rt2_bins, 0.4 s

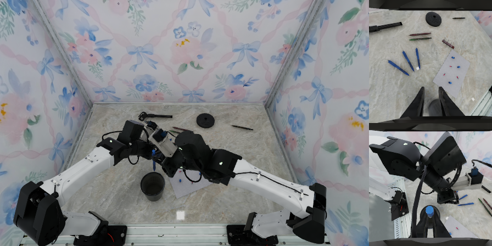R 189 71 313, 33 81 -48, 89 -44 -13, 9. L 310 98 172, 44 -48 -76, -53 -82 21, 28. Camera -126 -18 888, 63 -1 -78, -1 -100 1

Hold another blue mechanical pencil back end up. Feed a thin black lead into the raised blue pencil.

0 116 146 107 126 117 142 255 146 125 87 151 147 140 178
